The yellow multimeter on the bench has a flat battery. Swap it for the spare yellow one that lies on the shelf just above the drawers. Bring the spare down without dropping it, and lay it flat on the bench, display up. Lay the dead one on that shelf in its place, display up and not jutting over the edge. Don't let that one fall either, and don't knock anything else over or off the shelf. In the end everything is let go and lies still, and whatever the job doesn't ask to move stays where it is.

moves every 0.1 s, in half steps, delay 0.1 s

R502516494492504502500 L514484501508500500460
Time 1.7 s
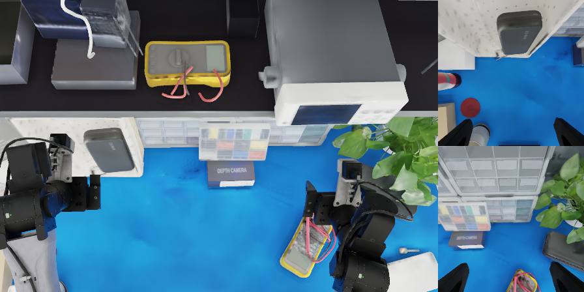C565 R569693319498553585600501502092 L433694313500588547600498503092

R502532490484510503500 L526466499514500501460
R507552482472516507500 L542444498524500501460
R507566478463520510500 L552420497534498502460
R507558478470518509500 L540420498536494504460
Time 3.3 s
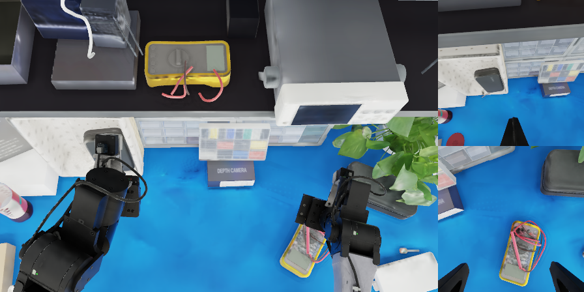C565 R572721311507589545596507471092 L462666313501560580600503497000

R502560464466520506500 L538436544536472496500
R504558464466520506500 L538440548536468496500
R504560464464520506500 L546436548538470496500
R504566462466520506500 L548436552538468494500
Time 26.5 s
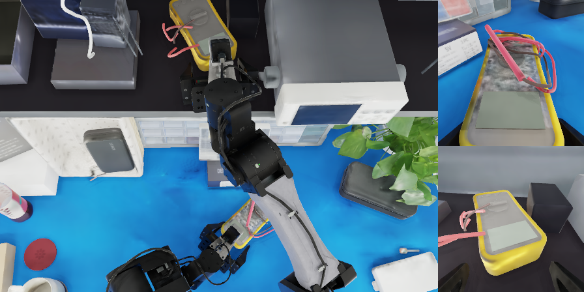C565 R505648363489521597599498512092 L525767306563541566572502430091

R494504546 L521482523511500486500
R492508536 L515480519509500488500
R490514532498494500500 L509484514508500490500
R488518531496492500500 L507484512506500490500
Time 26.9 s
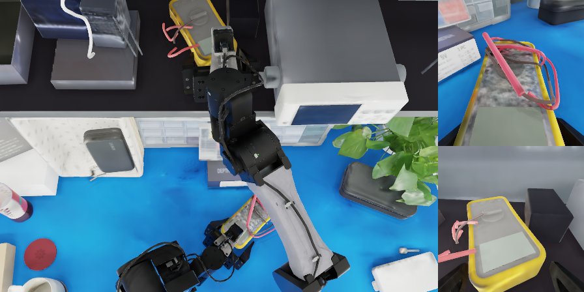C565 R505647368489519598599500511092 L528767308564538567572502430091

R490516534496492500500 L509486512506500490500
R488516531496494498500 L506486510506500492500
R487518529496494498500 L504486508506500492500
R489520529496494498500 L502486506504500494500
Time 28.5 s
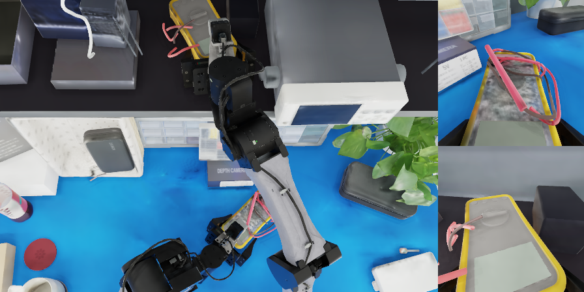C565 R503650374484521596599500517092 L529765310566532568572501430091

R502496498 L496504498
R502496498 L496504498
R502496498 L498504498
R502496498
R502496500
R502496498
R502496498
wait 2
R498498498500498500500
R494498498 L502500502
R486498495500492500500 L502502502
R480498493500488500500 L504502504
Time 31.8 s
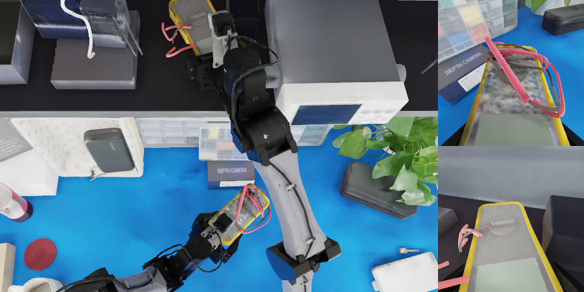C565 R502647375469520593595500531087 L517750309562542566572502431082

R482510499498496500490 L442422497506504490490
R482508499 L446422497509504488490
R482500493502500502490 L444416497511504488490
R483490487506504502490 L444418493509504488490
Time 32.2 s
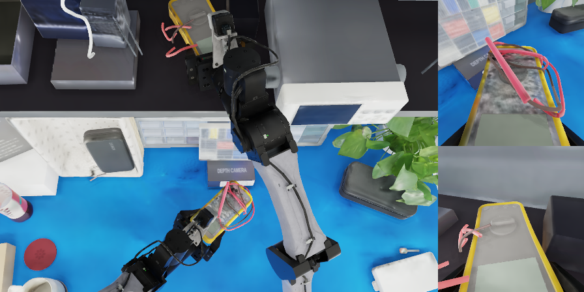C565 R502647375469520593595500532087 L505744309560546565573501432082

R483486485506506502490 L452424492508506490490
R487480481506508502490 L456424494510506490490
R491474478506510504490 L466426496512508491490
R493470476508510504490 L472420499515508489490
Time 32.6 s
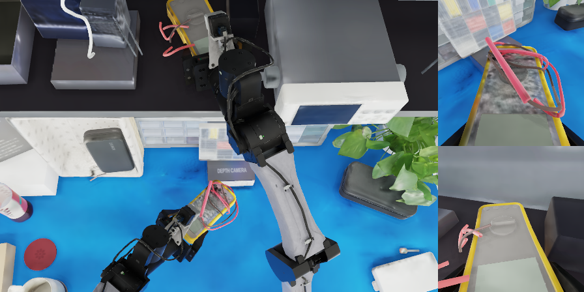C565 R500647375471519594595499530087 L494742308558551564574499433082

R495466476510508504490 L482410505519508487490
R497466478510506504490 L500404508523510485490
R499464478510506504490 L505400512525510483490
R501462476510506504490 L507400512527510483490
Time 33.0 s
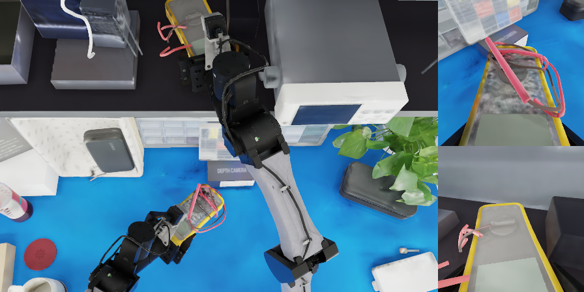C565 R499647375473518595596499528087 L488742306556556561575497434082

R501462476510506504490 L503400514527508483490
R503460476510506504490 L503400514529508483490
R503460476510506504490 L505400516529508483490
R503458476510506506490 L505402514531508483490
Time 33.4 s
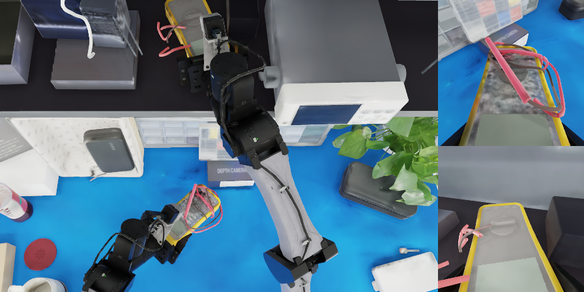C565 R499647374474518595596498527087 L485740306557557560574496433082

R503458476510506506490 L507404514531508483490
R505458476510504506490 L513406515531508483490
R505458478510504504490 L517408517531508483490
R505458478510504504490 L519408517531508483490
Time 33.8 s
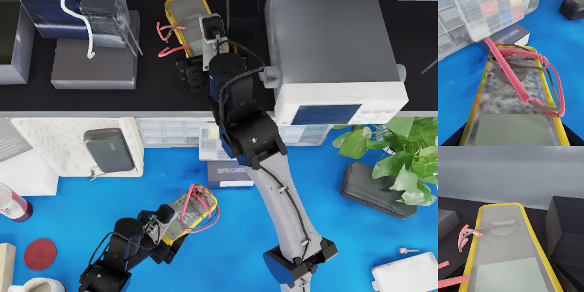C565 R499647374475518595596498526087 L483739305557557559574495433082

R505458478510504504490 L519408519531506483490
R507460480510502506490 L519408519531506483490
R513460487512504507490 L519408519533506484490
R518460491512504507490 L517416519531504485490
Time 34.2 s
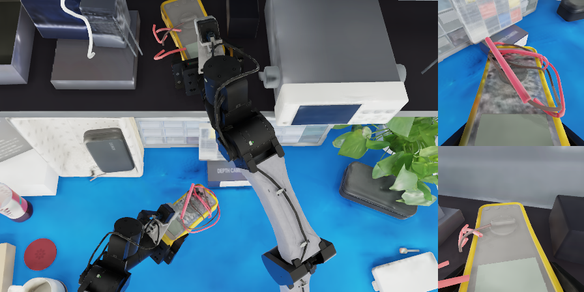C565 R497647373474519595596498527087 L483737305558555559573495432082

R518462493512504507490 L513436517525504489490
R518462493510504506490 L509460514516502493490
R518462493510504506490 L508478510510500494490
R518464493510504506490 L504488508506500498490
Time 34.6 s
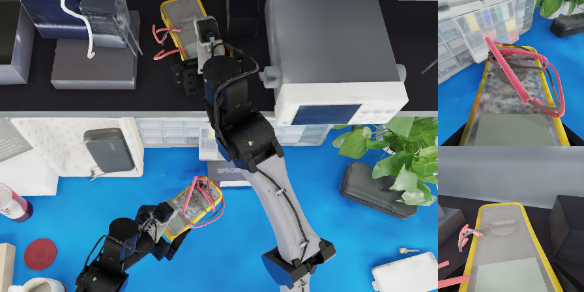C565 R497647372474519595596498527087 L485729307562547563572498430082

R516464493510504506490 L502494506
R514466493510502506490 L500498504
R512468493510502504490
R510476496508502504490
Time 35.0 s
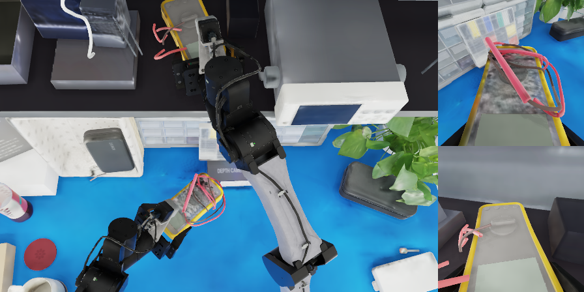C565 R497646372474518595596498527087 L485728308563545564572499430082

R504488502
R500502506
R498514510
R498516510
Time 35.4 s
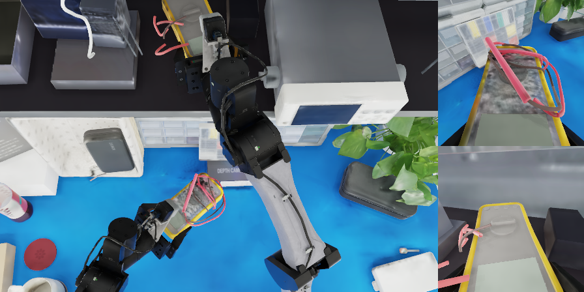C565 R498640370474512596596500526086 L486728308563545564572499430082

R498514508
R498512508
R498512506
R498512506
R498512506
R498512506
R496512490496502498490
R495514474494502498490
R497514446492504498490
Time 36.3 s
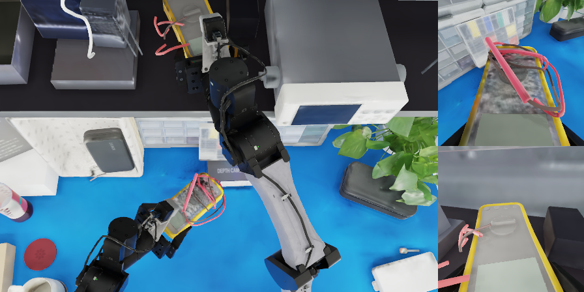C565 R498642371475514596597499525086 L486728308563545564572499430082

R502496414496504500490
R514470385
R520470377500500504490
R525470401502502506490
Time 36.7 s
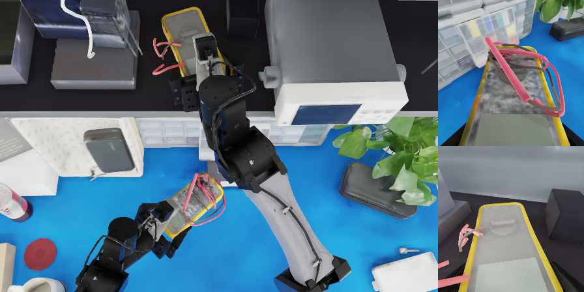C565 R497647361477519595597496524086 L486728308563545564572499430082

R532472409502504506490
R534486412498506504490
R532496409
R533500403
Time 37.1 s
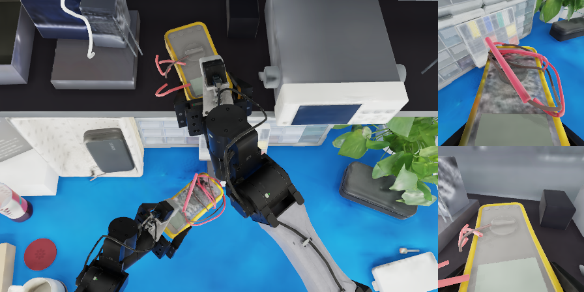C565 R500643347477517596597497524086 L486728308563545564572499430082

R537502400494502502490
R539504404494502502490
R541506406492502500490
R544514408492504498490
